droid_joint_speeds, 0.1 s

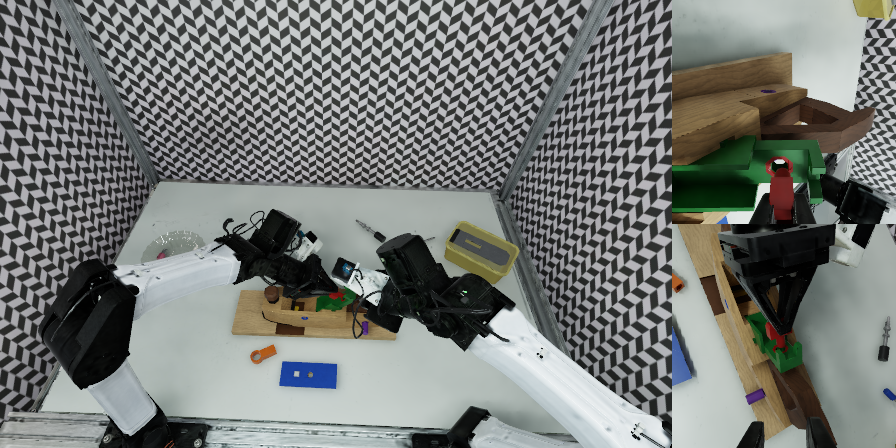R joints 42 62 62 -50 0 -30, 221 -103 226, 48 43 -77, 87 -38 32, 25. L joints -37 99 68 -22 37 -48, 282 -30 132, 1 -76 -64, -2 -64 76, 11. Camera -110 -51 817, 65 2 -76, 4 -100 1

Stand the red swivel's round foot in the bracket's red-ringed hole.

[0.00, 0.00, 0.00, 0.00, 0.00, 0.00, 0.73, -0.02, 0.02, 0.00, 0.04, -0.01, -0.02, 1.00]
